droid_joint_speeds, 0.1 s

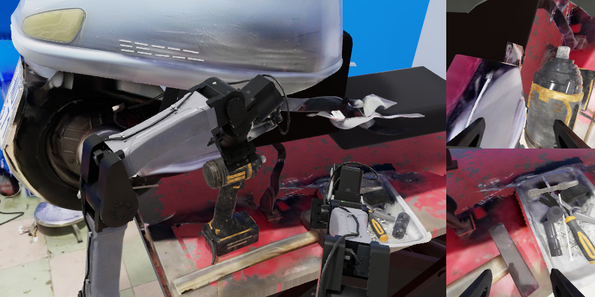R joints -16 48 25 -16 -4 -4, 272 -290 110, 75 -13 -64, -18 -98 -1, 65. L joints -56 102 114 -75 -36 17, 306 -43 294, 70 4 -72, -64 -42 -64, 80. Camera -580 11 884, 83 -4 -56, -5 -100 0

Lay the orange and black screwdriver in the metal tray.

[0.00, 0.00, 0.00, 0.00, 0.00, 0.00, 0.29, 0.00, -0.25, 0.13, 0.12, -0.30, 0.03, 0.14]
